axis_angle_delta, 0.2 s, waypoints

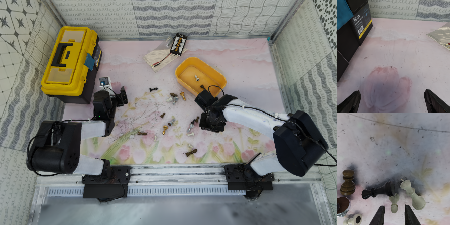R 198 -150 30, -1 1 -100, -25 -97 -1, 25. L 378 293 76, 89 7 -44, 8 -100 0, 84. Camera -36 24 838, 36 1 -93, -1 -100 -2

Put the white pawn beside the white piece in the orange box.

right position: 0.2 0.0 -0.6; rotation: -0.84 0.24 -0.50 0.7; gripper: 2.5
left position: 0.0 0.0 0.0
